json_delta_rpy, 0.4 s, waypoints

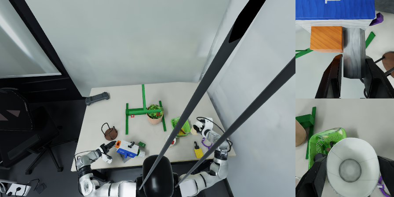R 339 -319 189, 76 8 -64, -4 -98 -17, 66. L 278 254 138, 64 -66 -39, -5 47 -88, 24. Camera -59 41 1023, 62 -3 -78, -6 -100 -1

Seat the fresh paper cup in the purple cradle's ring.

{"right": {"position": {"x": -28.8, "y": -99.4, "z": -29.1}, "rotation": {"roll": -6.6, "pitch": 2.4, "yaw": -22.5}, "grip": 0.77}, "left": {"position": {"x": 0.2, "y": -0.2, "z": 0.1}, "rotation": {"roll": -0.1, "pitch": 0.0, "yaw": 0.0}, "grip": 0.00}}
